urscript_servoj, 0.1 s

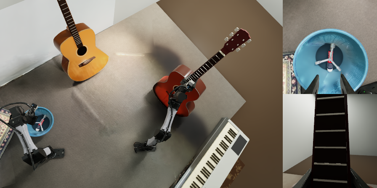R joints -24 105 113 16 18 -8, 469 -663 569, 67 -63 39, -69 -73 0, 57. L joints 27 82 82 -78 15 47, 269 490 211, 31 -13 -94, -36 -93 1, 34. Camera 7 0 1664, 29 -22 -93, -6 -98 21
servoj([-0.4149, 1.8274, 1.9770, 0.2751, 0.3206, -0.1401]) # right
rq_move(98) # right
servoj([0.4739, 1.4300, 1.4322, -1.3546, 0.2624, 0.8195]) # left
rq_move(160) # left

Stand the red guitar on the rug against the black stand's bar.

servoj([-0.4204, 1.8672, 1.9341, 0.2689, 0.3478, -0.1166]) # right
rq_move(209) # right
rq_move(157) # left
